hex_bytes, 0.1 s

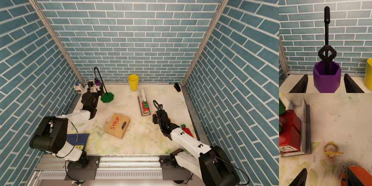R 158 714 364, -3 64 76, 100 -1 4, 66. L -328 540 539, -5 -11 99, 100 1 5, 62. Camera 801, 1 77 64, 100 -1 0

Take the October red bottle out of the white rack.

8567597F98418537E8508800800805800800800596
